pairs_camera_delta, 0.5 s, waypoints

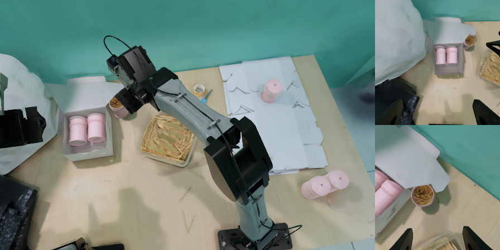R -164 -92 810, -44 -2 90, 66 -69 30, 64. L -351 2 572, -6 -10 99, 99 -13 4, 92. Camera 849, 0 -40 -92

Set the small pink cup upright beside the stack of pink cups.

R: position x=-35 y=+20 z=+35 rotation rx=+0.0 ry=-1.0 rz=-2.4 grip=-1
